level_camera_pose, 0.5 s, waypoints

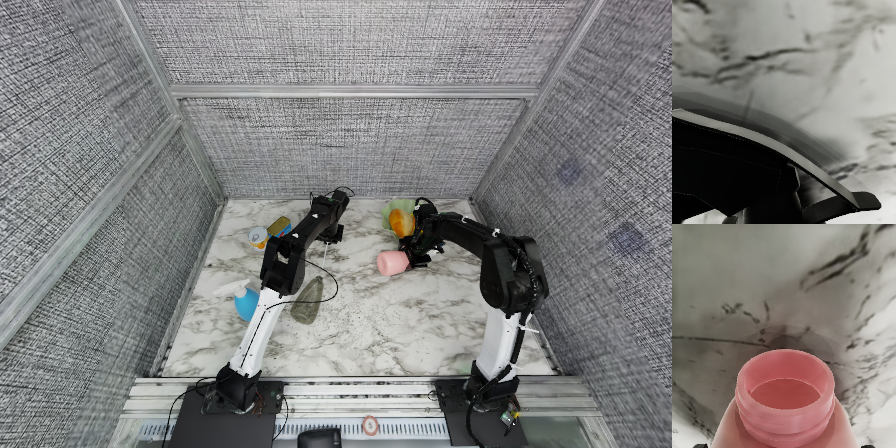R 247 759 456, -30 95 7, 26 15 -95, 65. L -31 777 557, -6 98 20, 98 9 -15, 30. Camera 796, 0 77 64, 100 0 0
R562690364470595507526515405065 L492694389494598520598509485030

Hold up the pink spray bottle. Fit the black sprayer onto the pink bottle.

R559672361467591525542538418024 L496669384514591539597496476000
